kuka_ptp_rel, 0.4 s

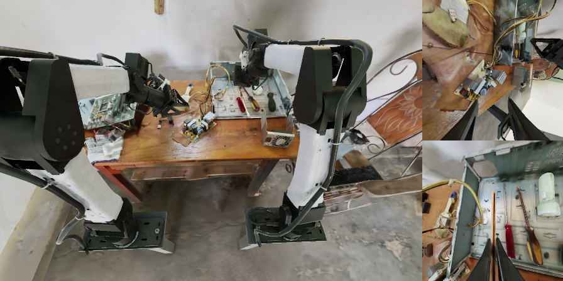R joints 7 118 95 -31 -8 10, 528 -137 117, 56 22 -80, 8 -97 -22, 7. L joints -5 99 66 -30 42 -25, 381 87 119, 29 -69 -66, 4 -68 73, 45. Camera -81 5 560, 58 -4 -81, -4 -100 2

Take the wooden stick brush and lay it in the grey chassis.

R: PTP_REL {A1 -1.28, A2 12.91, A3 15.53, A4 -3.54, A5 3.49, A6 -6.14}
R: GRIP(0.0)
L: PTP_REL {A1 -0.36, A2 5.42, A3 9.18, A4 -6.01, A5 -9.90, A6 4.10}
L: GRIP(45.8)
